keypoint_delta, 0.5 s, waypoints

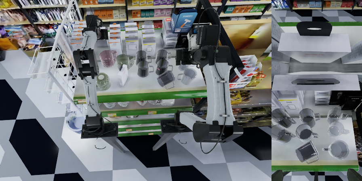R 239 531 461, -4 77 64, 100 1 6, 92. L -270 717 834, -3 70 71, 100 0 5, 91. Camera 827, -1 88 47, 100 1 0

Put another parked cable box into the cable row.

R499500500501500500501500500 L499441496504503499495502498
